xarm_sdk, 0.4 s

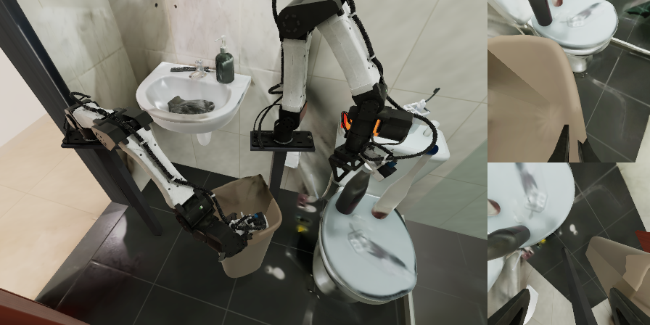R -129 -494 12, -24 1 -97, -60 78 15, 81. L -287 -207 -105, 20 -66 -73, -97 -25 -5, 8. Camera -578 -194 600, 63 1 -77, 2 -100 0
right.set_servo_cartesian([-129.4, -493.6, 11.8, 171.1, -10.3, -140.7])
right.set_gripper_position(734)
left.set_servo_cartesian([-287.3, -207.2, -104.9, -176.2, -43.4, -78.2])
left.set_gripper_position(69)

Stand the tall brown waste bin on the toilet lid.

right.set_servo_cartesian([-190.0, -435.5, 6.5, 178.1, -27.9, -188.4])
right.set_gripper_position(670)
left.set_servo_cartesian([-317.0, -278.7, -57.4, -170.8, -42.5, -108.4])
left.set_gripper_position(0)
